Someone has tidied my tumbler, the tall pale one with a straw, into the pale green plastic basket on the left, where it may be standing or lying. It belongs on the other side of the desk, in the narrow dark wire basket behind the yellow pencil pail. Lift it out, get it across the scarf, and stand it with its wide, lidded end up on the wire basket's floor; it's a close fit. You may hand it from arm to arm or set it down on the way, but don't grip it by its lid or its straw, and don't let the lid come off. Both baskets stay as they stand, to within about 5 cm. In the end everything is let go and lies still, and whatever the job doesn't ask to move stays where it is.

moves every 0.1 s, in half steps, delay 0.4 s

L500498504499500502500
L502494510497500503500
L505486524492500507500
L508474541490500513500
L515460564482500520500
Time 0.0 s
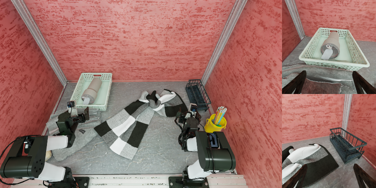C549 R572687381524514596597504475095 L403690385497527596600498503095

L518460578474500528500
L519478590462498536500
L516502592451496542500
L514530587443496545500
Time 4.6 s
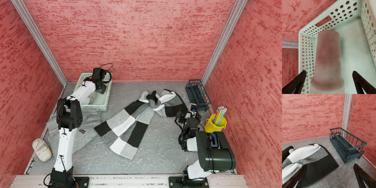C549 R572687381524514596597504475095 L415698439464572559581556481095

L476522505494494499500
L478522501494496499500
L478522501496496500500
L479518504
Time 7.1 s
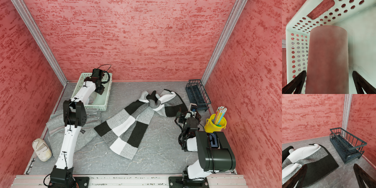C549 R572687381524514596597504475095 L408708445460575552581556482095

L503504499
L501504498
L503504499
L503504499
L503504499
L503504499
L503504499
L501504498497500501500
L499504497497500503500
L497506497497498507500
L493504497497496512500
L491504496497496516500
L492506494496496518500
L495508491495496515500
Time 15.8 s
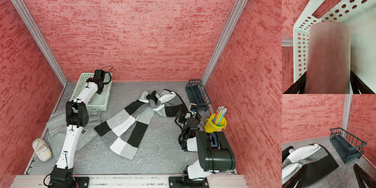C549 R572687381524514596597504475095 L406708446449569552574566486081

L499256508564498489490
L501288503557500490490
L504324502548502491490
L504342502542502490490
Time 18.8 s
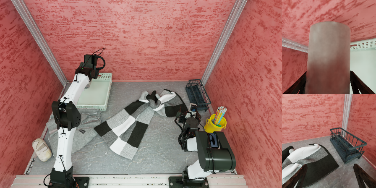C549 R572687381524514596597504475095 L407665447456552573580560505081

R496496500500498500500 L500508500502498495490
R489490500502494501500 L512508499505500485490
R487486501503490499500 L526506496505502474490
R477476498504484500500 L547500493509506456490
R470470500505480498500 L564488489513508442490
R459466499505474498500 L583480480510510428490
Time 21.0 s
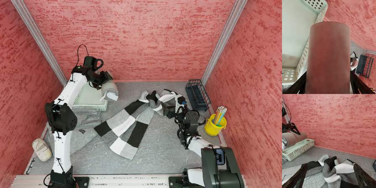C549 R536662381457495590590502543095 L446673422540580545577444531081

R398472492517454497500 L587446383419496427490
R403476492517458497500 L583436384415496429490
R410476490517460497500 L577432381413496430490
R416480491515464496500 L568428386413496435490
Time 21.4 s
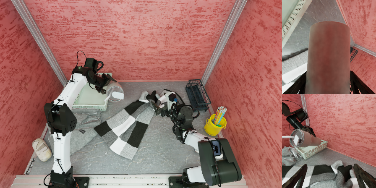C549 R518658381435491575576498565095 L457671409562575525552438558081

R424482493514466498500 L561426394416496438490
R433486492512470497500 L554426408424498444490
R440490493510472498500 L548428416429498448490
R446492493510476498500 L542436427440502453490
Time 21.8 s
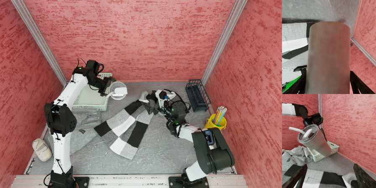C549 R505656381422488561562494578095 L464668400575566510535449579081

R451492496510480498500 L536440433446502458490
R460496495508484497500 L532446444457504463490
R467498496505486498500 L526452451466506467490
R475500498503488497500 L525456454474508469490
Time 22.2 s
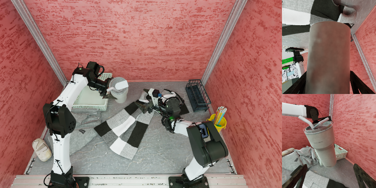C549 R495654380413486548550490586095 L468663393583555499522469592081

R478504499503492497500 L524456456478510471490
R485506500501494498500 L524458456481510470490
R488506501 L524456456483512470490
R490506502 L524456456483512470490
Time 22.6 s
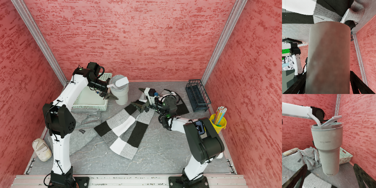C549 R490652379410485541543487589095 L469661391586552496517479596081

R490504502 L524456456483512470490
R492506503 L524456456483512470490
R492506503 L524456456483512470490
R492504503 L524456456483512470490
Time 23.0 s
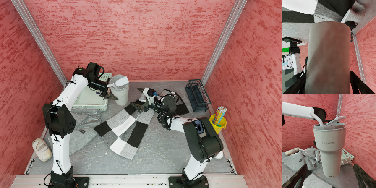C549 R489652379409485539541486590095 L469661391586551496516481597081

R492504503 L524456456483512470490
R492504503 L524456456483512470490
R492504503 L522458460484512471490
R492504503 L519460467488510473490
R492504503 L515466476491508476490
R493506501 L512472483492506479490
R496506500 L510474487494506480490
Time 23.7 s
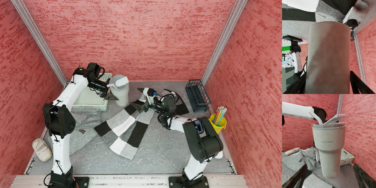C549 R489652379409485538541486590095 L470660389587549494517483597081

R498504499 L510476487494506480490
L510476487494506480490
L510476487494506480490
L510474487494506480490
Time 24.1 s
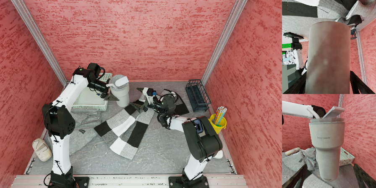C549 R488652379409485538540486591095 L471659387588547492517484597081

L510474487494506480490
L509474489495504482490
L509476491495504482490
L509478491496504485490
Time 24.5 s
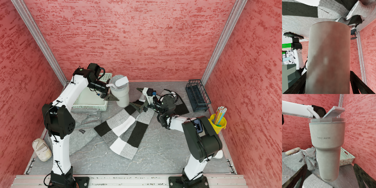C549 R488652379409485538540486591095 L471659387588547492517485597081

L509478491497504483490
L508478493496504485490
R493498501501498498500 L508478493497504483490
R486494502499496497500 L510476493497504483490
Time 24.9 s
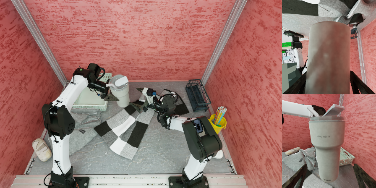C549 R488652379409485538540485591095 L471658386589546491518485597081

R464486508500488496500 L510478493497504483490
R449482512499484493500 L510478493497504483490
R436490520499478493500 L510478493498504484490
R433504523495476491500 L508478493498506484490
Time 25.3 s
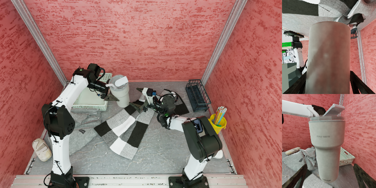C549 R487652379408485537539485591095 L471659386589546491518485597081

R440514521493478490500 L508476493498506484490
R447518516493480492500 L508476493498506484490
R460512506494484493500 L510476493498506484490
R471508502495488496500 L509476495498504484490
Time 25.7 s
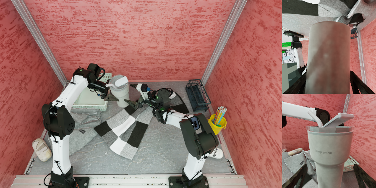C549 R479647382405485528531482593095 L471659386589546491517485597081

R485506500497494497500 L509476495498504484490
R496506500 L509476495498506484490
R499504502498500499472 L509476495498506484490
R501504503498500499472 L509476495498506484490
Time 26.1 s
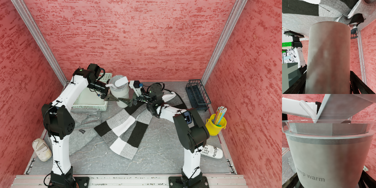C549 R470649384402489519521483596095 L471659386589546491518485597081

R501504503498500499478 L510476498498504484490
R499504502498500499478 L510476498498504484490
R499504502498500499478 L510476498498504484490
R499504502 L510476498498504484490
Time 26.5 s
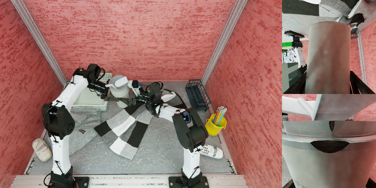C549 R469649384402490518519483597089 L471659386588546491518485597081

R499504502 L510476498498504484490
R499504502 L510476498498504484490
R499504502 L510476498498504484490
L510476498498504484490
R499504502 L510476498500504485490
R499506502 L508478497499504487490
R499508502 L508482497499504488490
R502510501 L508482497499504488490
R500510500 L508484497499504488490
R500512500 L509486495499504488490
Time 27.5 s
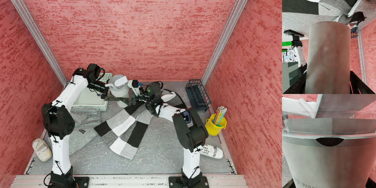C549 R469648384402489517519482597088 L471658386589544490518485597081

R502512501 L508486497499504488490
R500512500 L508486497499504488490
R500512500 L509486495499504488490
R502512501 L508486497499504488490
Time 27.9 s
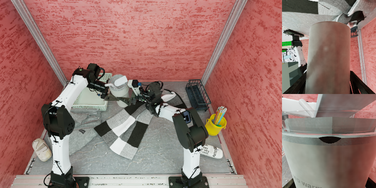C549 R469648385402489517519482597088 L471658386589544491518484597081

R500512500 L508486497499504488490
R500512500 L508486497499504488490
R500512500 L508486497499504488490
R500512500 L508486497499504488490
R500514500 L508486497498504490490
R500514500495500498490 L506490496497502492490
R499516502493500497490 L505492498499502493490
R499518502493500497490 L505494498498502495490
R499518502493500497490 L505496498498502495490
R499518502493500497490 L505496498498502495490
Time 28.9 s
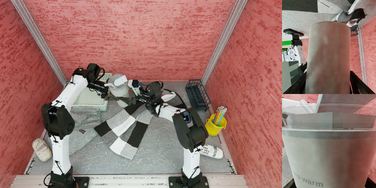C549 R469647384402488517519481596086 L472657386590542490518484597081

R503480497508500506490 L492532503494498513490
R508440493525502513490 L481568509492492532490
R512424488530504516490 L476580509490492537515
R514410484537504521490 L474590510488490541515
R514410484537504521490 L467592509488488541512
R514406484537504521490 L460598511487486540500
R523400484539508522490 L440602512487480540500
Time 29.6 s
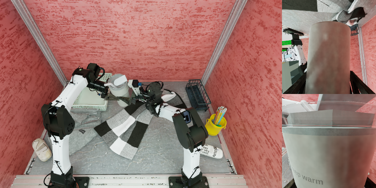C549 R469647384402488517519480596086 L472656386590542490518483597082

R529398484539512522490 L422600513486474537500
R551396490540524524490 L398596512489466535500
R570392496541534527490 L385592512490460533500
R598374502544550533490 L393590509491462531500
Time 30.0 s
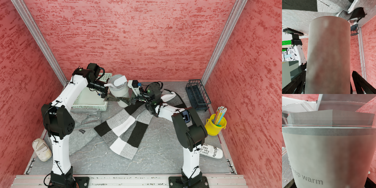C549 R469648385402488517519481596086 L472657386590542490518484597094

R624344507552564536490 L407588511491466531500
R651318510560578542490 L430586510489472530500
R668304511564588544490 L443588510487478529500
R678306514566594545490 L457584507486482531500
